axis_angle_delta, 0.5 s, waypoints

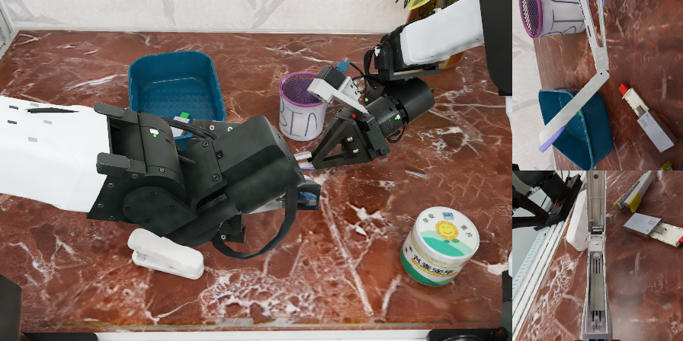R 272 -86 84, -44 84 -32, 80 20 -56, 17. L 194 46 146, 77 -14 -62, -62 7 -78, 93. Camera -164 24 571, 65 -2 -76, -1 -100 2

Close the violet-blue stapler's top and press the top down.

right position: 0.2 0.2 1.3; rotation: 0.61 0.60 -0.53 2.1; gripper: 0.0
left position: 0.1 -0.2 0.7; rotation: 0.12 -0.99 -0.11 1.6; gripper: 9.3
